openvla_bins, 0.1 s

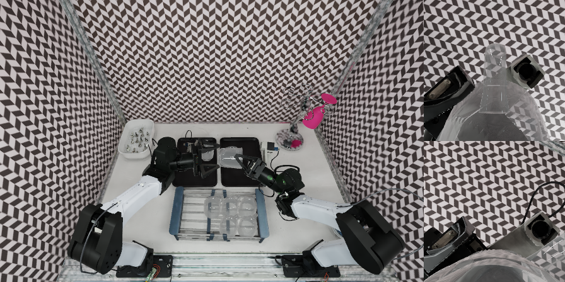R 94 61 729, -83 -54 13, 6 15 99, 74. L 15 58 739, 98 -12 18, 0 -84 -55, 91. Camera 887, 0 -63 -78

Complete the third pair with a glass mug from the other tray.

128 128 128 128 128 128 88 131 128 128 128 128 128 255
